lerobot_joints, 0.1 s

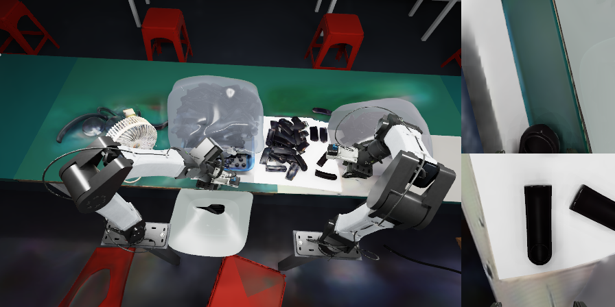R joints -25 89 60 -64 -12 -102, 241 -383 86, 5 20 -98, 97 -22 0, 48. L joints -47 91 40 -14 10 58, 204 52 20, 16 -42 -89, -94 22 -28, 41. Camera -154 9 842, 50 1 -87, 5 -100 2
{"right_j1.pos": -24.7, "right_j2.pos": 89.1, "right_j3.pos": 60.4, "right_j4.pos": -63.7, "right_j5.pos": -11.6, "right_j6.pos": -102.2, "right_grip.pos": 52, "left_j1.pos": -46.6, "left_j2.pos": 90.8, "left_j3.pos": 39.8, "left_j4.pos": -13.9, "left_j5.pos": 9.8, "left_j6.pos": 57.6, "left_grip.pos": 44}

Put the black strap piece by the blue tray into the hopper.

{"right_j1.pos": -23.4, "right_j2.pos": 89.9, "right_j3.pos": 58.7, "right_j4.pos": -62.3, "right_j5.pos": -11.7, "right_j6.pos": -102.2, "right_grip.pos": 51, "left_j1.pos": -46.9, "left_j2.pos": 91.3, "left_j3.pos": 39.9, "left_j4.pos": -13.8, "left_j5.pos": 8.4, "left_j6.pos": 57.2, "left_grip.pos": 44}
